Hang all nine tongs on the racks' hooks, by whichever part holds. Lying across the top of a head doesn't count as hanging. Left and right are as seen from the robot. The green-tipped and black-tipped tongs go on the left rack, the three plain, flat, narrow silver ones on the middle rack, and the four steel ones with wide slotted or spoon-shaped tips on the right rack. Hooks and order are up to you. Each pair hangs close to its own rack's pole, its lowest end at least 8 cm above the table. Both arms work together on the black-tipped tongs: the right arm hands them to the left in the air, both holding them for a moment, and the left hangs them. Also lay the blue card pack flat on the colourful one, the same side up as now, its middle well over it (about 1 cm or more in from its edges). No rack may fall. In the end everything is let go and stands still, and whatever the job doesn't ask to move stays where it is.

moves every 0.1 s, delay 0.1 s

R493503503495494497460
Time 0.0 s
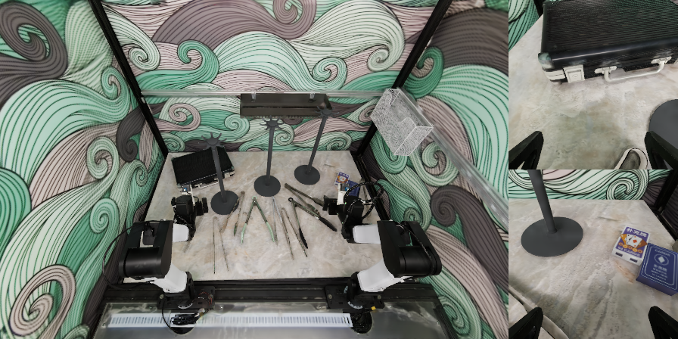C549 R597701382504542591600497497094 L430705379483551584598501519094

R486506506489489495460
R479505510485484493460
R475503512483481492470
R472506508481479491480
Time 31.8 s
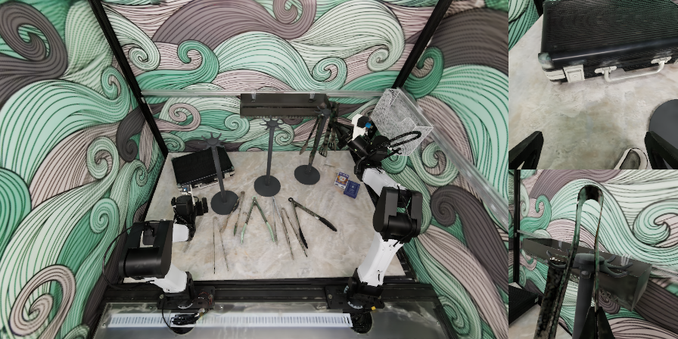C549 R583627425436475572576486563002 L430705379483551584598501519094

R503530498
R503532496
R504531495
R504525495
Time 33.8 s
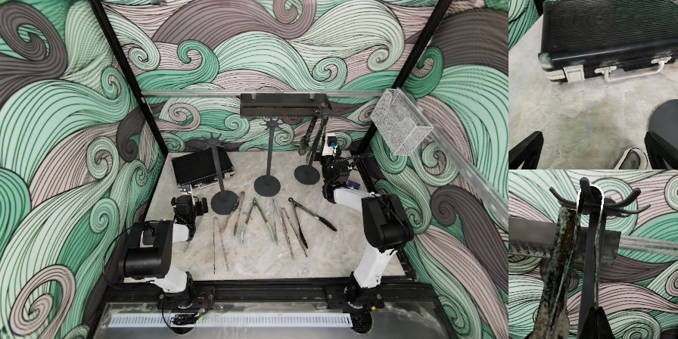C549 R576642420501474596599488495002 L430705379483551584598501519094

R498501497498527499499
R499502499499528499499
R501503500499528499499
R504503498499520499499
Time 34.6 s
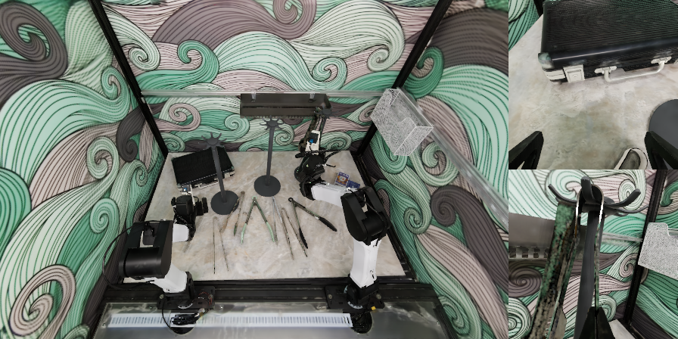C549 R573642419545475586586486451002 L430705379483551584598501519094

R497501499500518499499
R497501500500516499499
R499501498500510499499
R502501497499505499499
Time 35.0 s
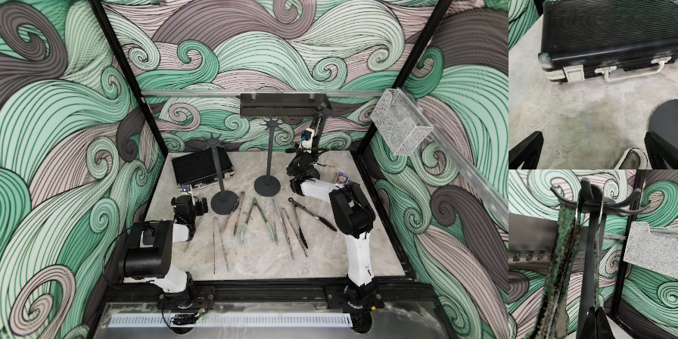C549 R571642420559475577577487437002 L430705379483551584598501519094

R503500498
hold
hold
hold
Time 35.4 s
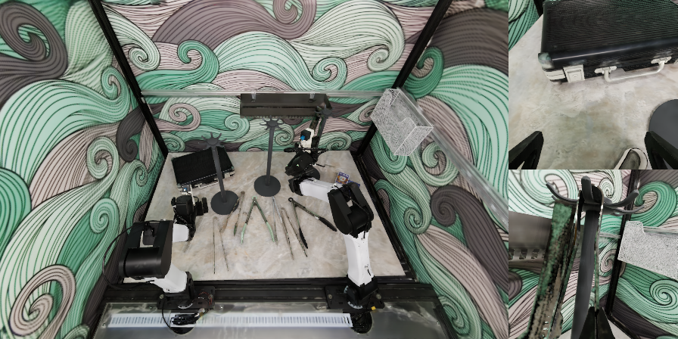C549 R571642419561476575575486435002 L430705379483551584598501519094

hold
R500500501501499499518
R500500501501499499518
R499501501501499499513
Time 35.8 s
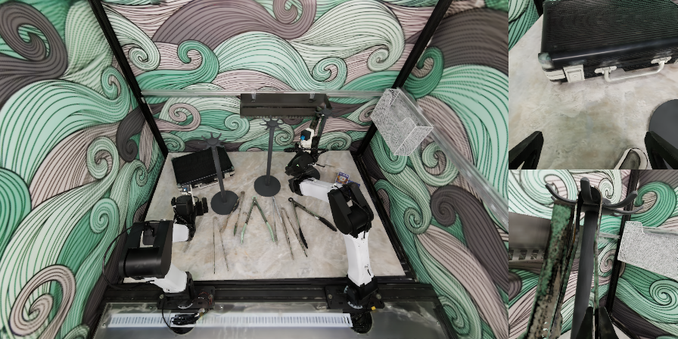C549 R571642419561475575574486435012 L430705379483551584598501519094

R498502502
R497503502
R498503502
R494502497
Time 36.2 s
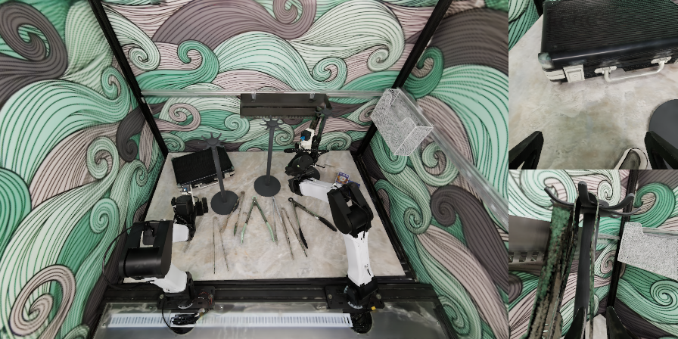C549 R571642419561474575575487435019 L430705379483551584598501519094

R491502491
R484502483
R478503476
R488514472494500505500
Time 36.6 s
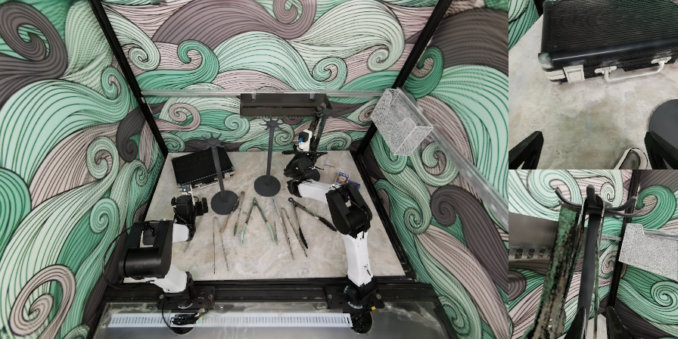C549 R568642417559474576576485436019 L430705379483551584598501519094

R503525471488501509500
R513518477489502510500
R522510479492503513500
R524514480492502514500
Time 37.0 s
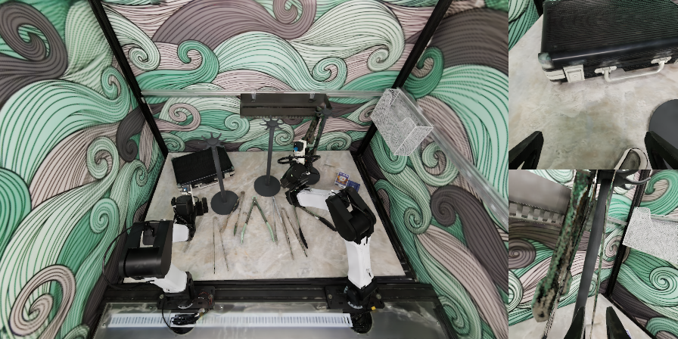C549 R565651410558485580578479440019 L430705379483551584598501519094

R529528478489502513500
R524523483491502510500
R526524484491502511500
R527525483490501512500
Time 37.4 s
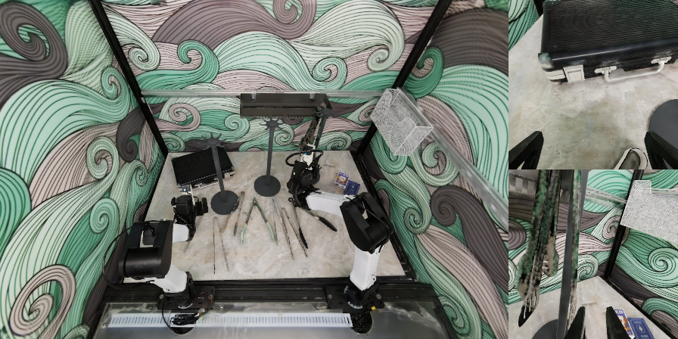C549 R571658406559499581579481442019 L430705379483551584598501519094

R533528479489501513500
R527518482492501511500
R527519483491501511500
R528522484489501512500
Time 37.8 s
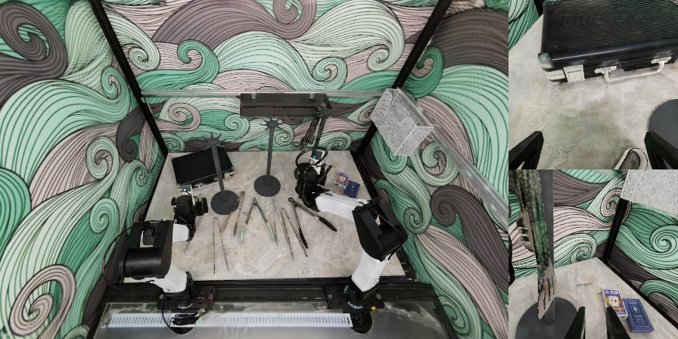C549 R579667402557513581582482445019 L430705379483551584598501519094

R531523483489502512500
R535524484487502514540
R535525484485502515540
R528520486488501513536
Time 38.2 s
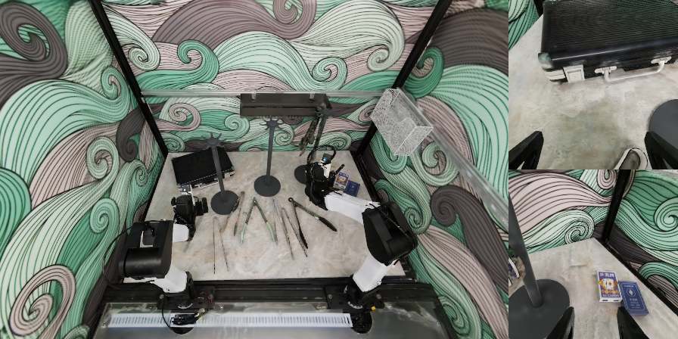C549 R588675399555530578583484447048 L430705379483551584598501519094

R528520487486501514516
R528519489485501516508
R520511491489501513500
R522507494489502514500
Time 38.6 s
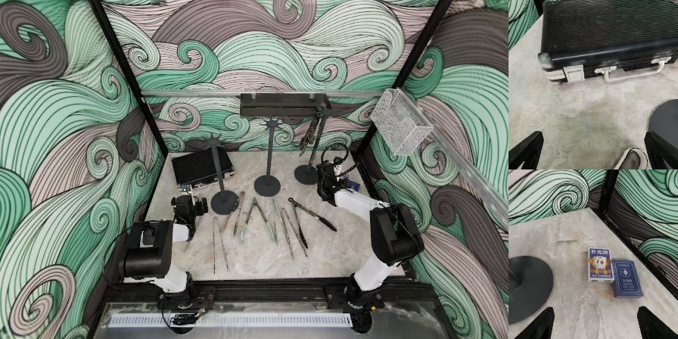C549 R598685396551551570584486448074 L430705379483551584598501519094

R522510496487501515500
R526514498484501517500
R531522497481502517500
R528530495478501518500
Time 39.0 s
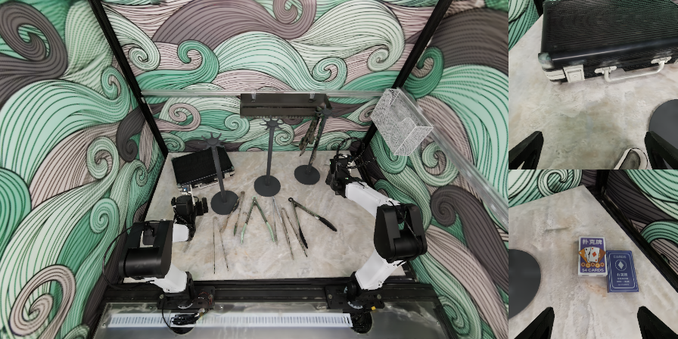C549 R606688397543566562585493448074 L430705379483551584598501519094

R523533492477499518500
R520529491478499517500
R516524490480498515500
R512519491483498512500
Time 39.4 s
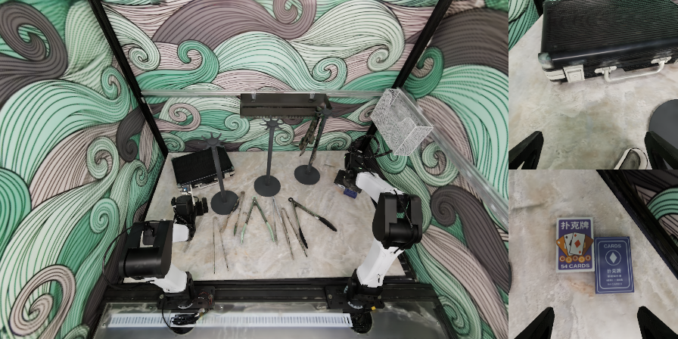C549 R616698397530584546585498448074 L430705379483551584598501519094

R506511490488498508500
R505509490490498506500
R505506491491499505500
R508506494491499505500
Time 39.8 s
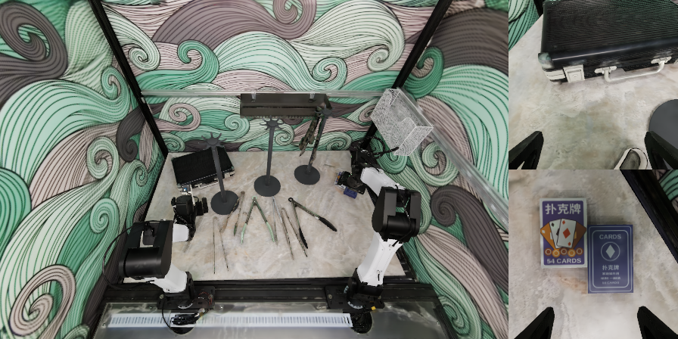C549 R618703396520591536586501449074 L430705379483551584598501519094

R510506493492500504500
R509505492492500503500
R507505492492500503500
R507504494493500503500
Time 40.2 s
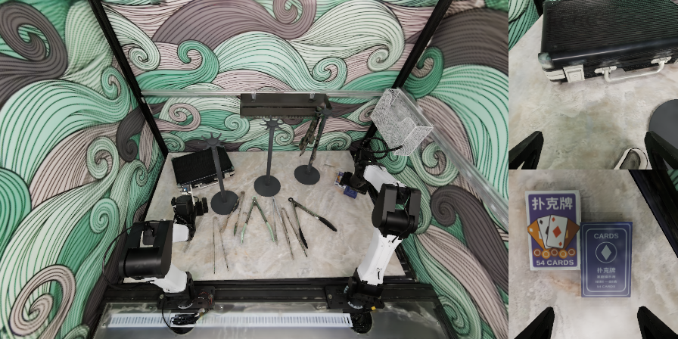C549 R620705396515594531586502449074 L430705379483551584598501519094

R507503493494500502500
R506501492495500501500
R504499493496500500500
R503497495497500499500
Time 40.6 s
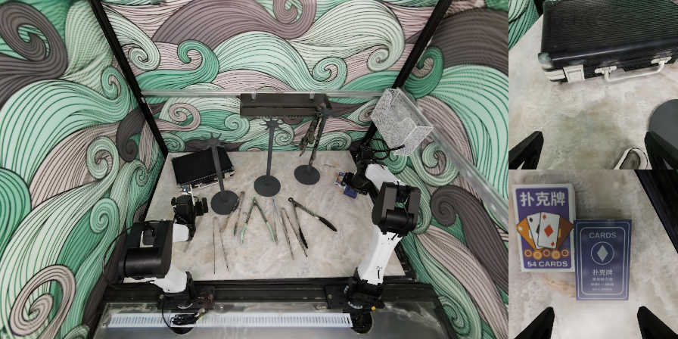C549 R622707395512595527586503449074 L430705379483551584598501519094

R503497496
R503498496
R503498496
R503498496
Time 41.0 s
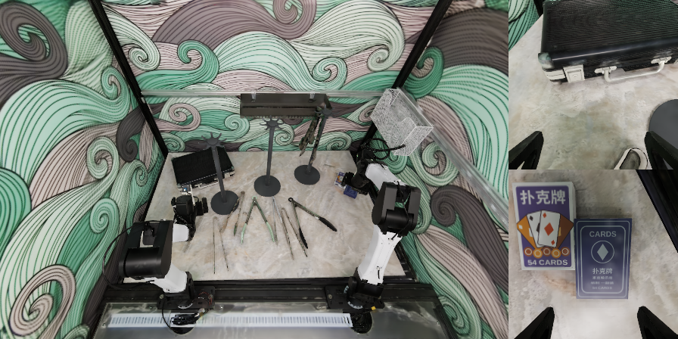C549 R622706395512596527586503450074 L430705379483551584598501519094

R503499497
R503499497
R503499499
R502499500
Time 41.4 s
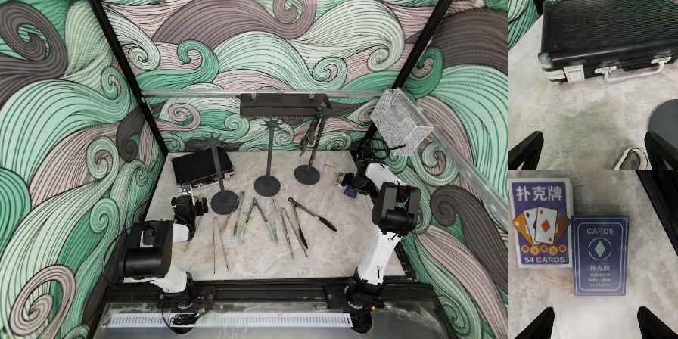C549 R622706394512596525586502450074 L430705379483551584598501519094

hold
hold
hold
hold
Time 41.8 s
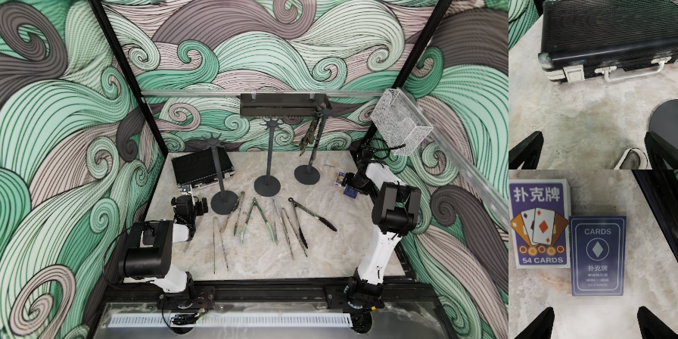C549 R622706394513596525586501449074 L430705379483551584598501519094

R502506502
R504511503
R506517506500501501500
R506519508
R504514508
R502510508
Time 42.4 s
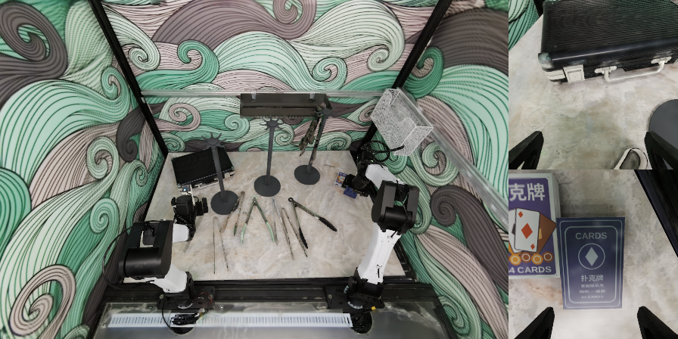C549 R624711395513597522586500448074 L430705379483551584598501519094

R500507508503499500500
R499507507503499500500
R499511505
R498513502
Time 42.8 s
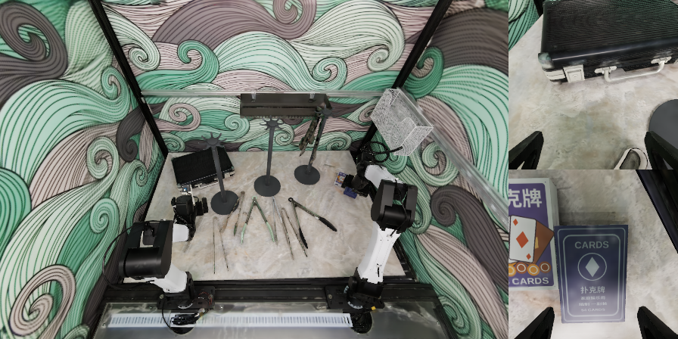C549 R625713396513596524586501448074 L430705379483551584598501519094

R498515500
R497516498
R497513498
R497511498
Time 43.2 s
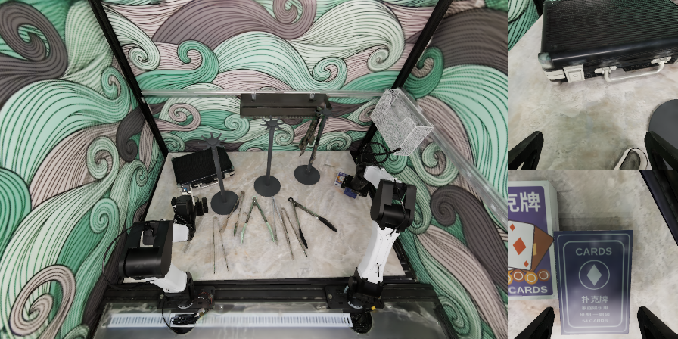C549 R625715397514596525586501449074 L430705379483551584598501519094

R497508498
R497507497
R497507497
R497508497
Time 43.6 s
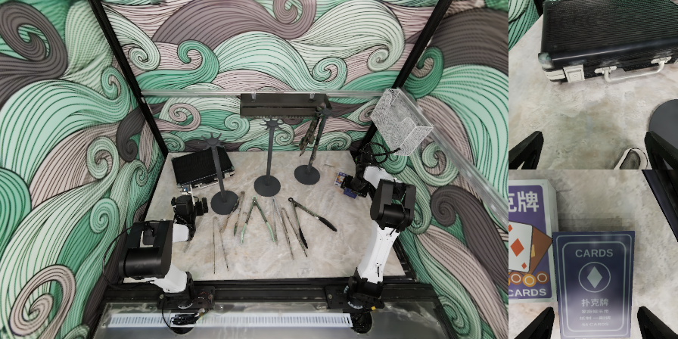C549 R625716397514596525586501449074 L430705379483551584598501519094

R497506497
R498504499
R498502500
R498501501
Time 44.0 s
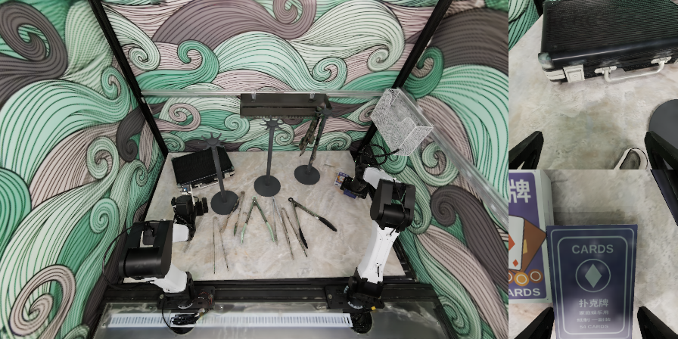C549 R625717397513596524586501449074 L430705379483551584598501519094

hold
hold
hold
R500500499500500500478
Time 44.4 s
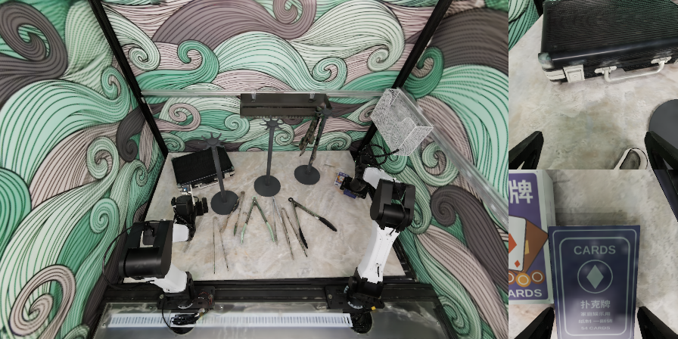C549 R625717397513596525586502449074 L430705379483551584598501519094

R500500499500500500478
R500500499500500500489
R499500500500500500493
R499500500500500500493
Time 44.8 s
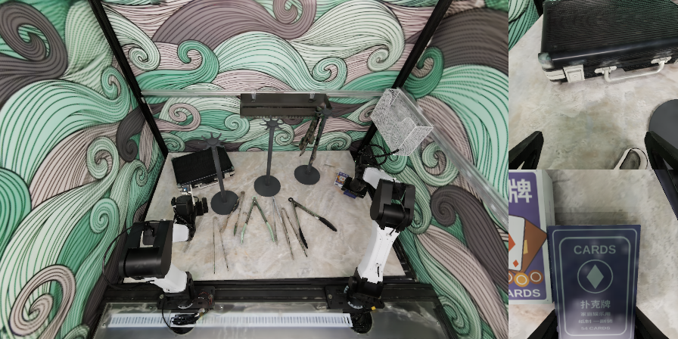C549 R625717397513596525586502449060 L430705379483551584598501519094

R500500499500500500493
R501488498
R501476497
R500465497
R500454498
R498452505
R496452514504499499490
R490460527505496499490
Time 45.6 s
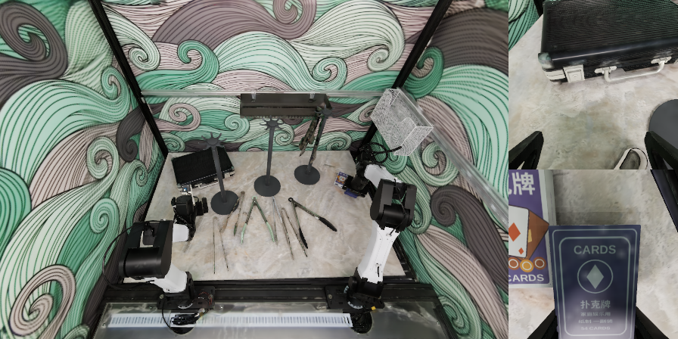C549 R624713395512597520586500449060 L430705379483551584598501519094

R483471534505495499490
R482484529503495499490
R482500522499495500490
R486505517498496500504
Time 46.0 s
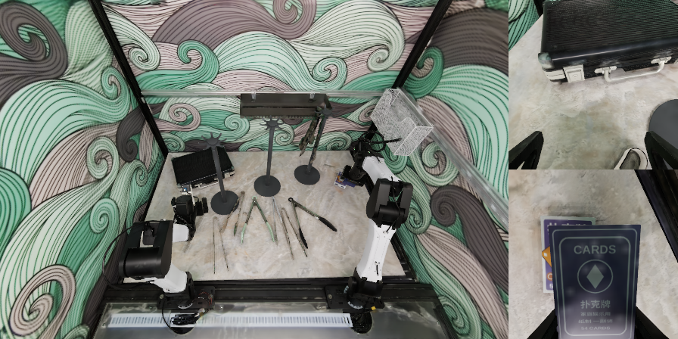C549 R620706405511596526588502453060 L430705379483551584598501519094

R490501519500496500490
R492495516502497499493
R494495512502498499493
R496496510502498499493
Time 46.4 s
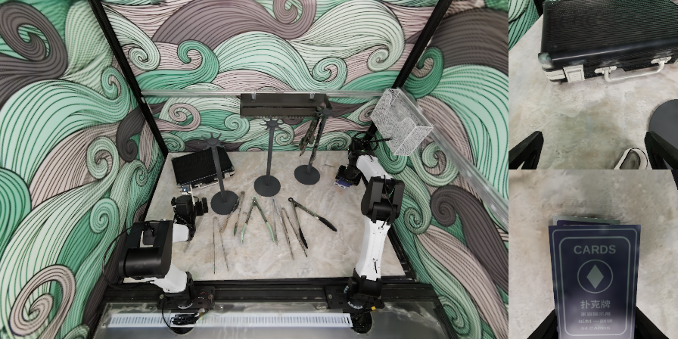C549 R618710409510597524590501456060 L430705379483551584598501519094

R497499510
R498498509
R498497510503499499490
R498497510504499499490
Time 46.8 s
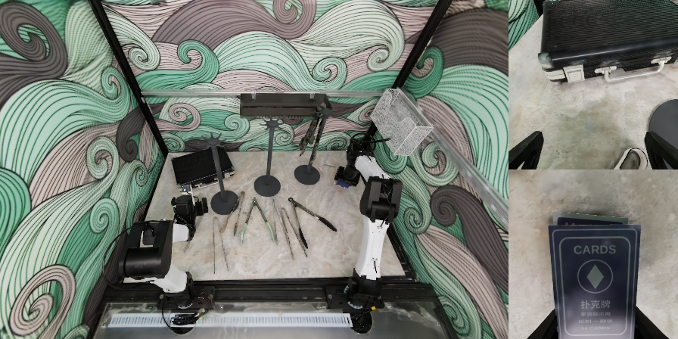C549 R617712409510597522590501456060 L430705379483551584598501519094

R498500510504499499490
R498502509503499499490
R498502506
R497501505502499499504
